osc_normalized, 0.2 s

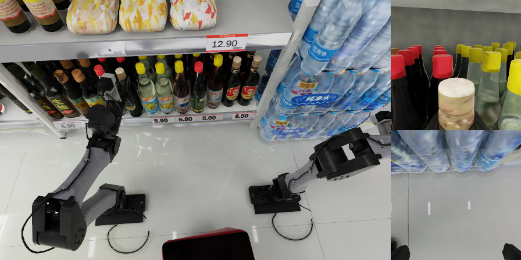R 102 -591 88, 46 1 -89, -1 -100 -2, 92. L 358 236 206, 96 -20 18, -20 -98 0, 28. Camera -168 22 787, 47 -3 -88, -7 -100 0

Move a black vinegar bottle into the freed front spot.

[0.000, 0.000, 0.000, 0.000, 0.000, 0.000, -1.00, 0.000, 0.005, 0.036, 0.000, 0.000, 0.000, 1.00]
